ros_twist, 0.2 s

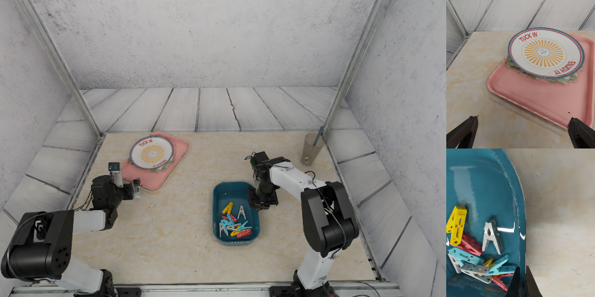R 282 -181 62, -3 16 -99, 2 -99 -16, 4. L 390 326 89, 89 5 -45, 4 -100 -2, 93. Camera -153 -57 875, 67 0 -74, -1 -100 0

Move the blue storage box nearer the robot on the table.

right_twist: {linear: {x: -0.114, y: 0.010, z: 0.012}, angular: {x: 0.02, y: -0.07, z: -0.11}}
right_gripper: {position: 0.001}
left_twist: {linear: {x: 0.000, y: 0.000, z: 0.000}, angular: {x: 0.00, y: 0.00, z: 0.00}}
left_gripper: {position: 0.094}
